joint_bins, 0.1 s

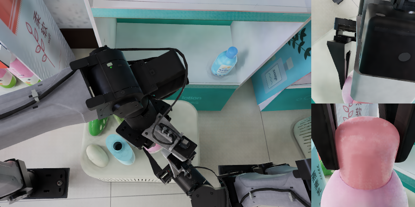R joints 99 88 10 65 58 10, 91 -26 118, 75 64 -14, 65 -76 4, 60. L joints -65 97 90 -71 22 62, 94 -20 190, -25 -32 -91, -78 63 -1, 28. Camera 5 9 703, 31 -6 -95, -2 -100 5

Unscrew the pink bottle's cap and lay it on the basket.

128 128 127 130 126 127 55 119 122 123 134 108 82 0
